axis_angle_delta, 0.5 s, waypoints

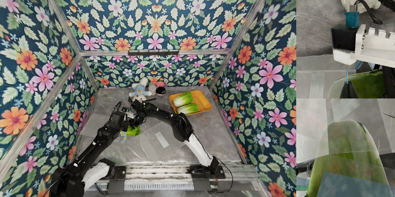R 259 193 87, -38 62 -68, 63 -37 -68, 68. L 285 232 150, 69 -4 -72, -24 -96 -18, 1. Camera -124 52 890, 64 1 -77, 0 -100 -1

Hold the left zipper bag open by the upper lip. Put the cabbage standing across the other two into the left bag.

right position: 0.0 -0.1 0.0; rotation: 0.27 0.94 -0.19 0.5; gripper: 8.6
left position: 0.0 0.2 -0.1; rotation: 0.25 -0.85 0.47 0.3; gripper: 0.0
